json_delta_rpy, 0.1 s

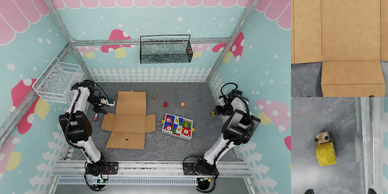R 354 -530 66, 16 -8 -98, -10 -99 7, 57. L 341 306 151, -2 -42 -91, -100 5 -1, 56. Camera -89 23 881, 59 1 -80, 1 -100 -1

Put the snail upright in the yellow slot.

{"right": {"position": {"x": 0.3, "y": -0.5, "z": 0.2}, "rotation": {"roll": 0.0, "pitch": -0.1, "yaw": -0.3}, "grip": 0.62}, "left": {"grip": 0.59}}
